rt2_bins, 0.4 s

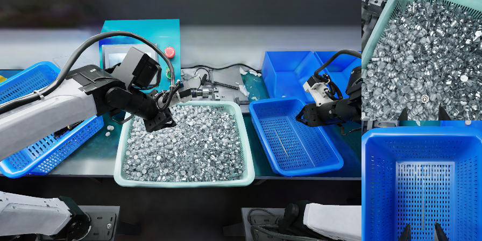R 311 -392 173, 45 8 -89, 15 -99 -1, 22. L 266 37 224, 20 -53 -82, -94 -35 -1, 30. Camera -23 1 663, 54 1 -84, 1 -100 -1

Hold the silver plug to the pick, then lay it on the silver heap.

0 128 128 127 128 129 128 194 128 128 128 128 128 128 173
